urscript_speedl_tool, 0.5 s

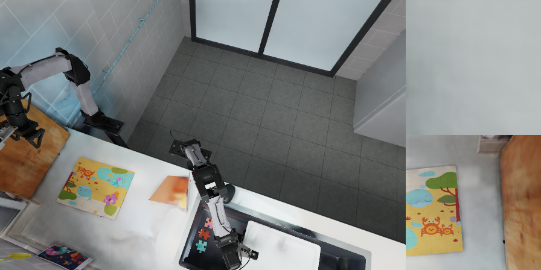R -669 823 365, -15 88 -44, -94 2 35, 92. L 159 1202 -5, 40 91 -15, -35 1 -94, 72. Camera 1323, 0 90 43, 100 0 0

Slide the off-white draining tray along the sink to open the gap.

speedl(in_tool([0.000, 0.000, 0.000, 0.00, 0.00, 0.00]), a=5) # right
rq_move(0) # right
speedl(in_tool([-0.011, -0.012, -0.025, -0.04, -0.05, 0.24]), a=5) # left
rq_move(55) # left
